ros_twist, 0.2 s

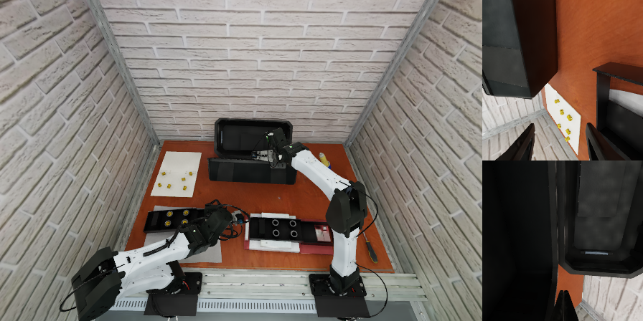R 485 -96 185, 62 -1 -78, 78 -2 62, 0. L 256 163 130, 86 0 -51, -51 2 -86, 50. Camera -118 60 895, 63 0 -78, 1 -100 1

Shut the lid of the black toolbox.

right_twist: {linear: {x: -0.072, y: 0.000, z: -0.021}, angular: {x: 0.01, y: -0.04, z: 0.00}}
right_gripper: {position: 0.000}
left_twist: {linear: {x: -0.001, y: 0.004, z: 0.000}, angular: {x: 0.00, y: 0.00, z: 0.00}}
left_gripper: {position: 0.050}
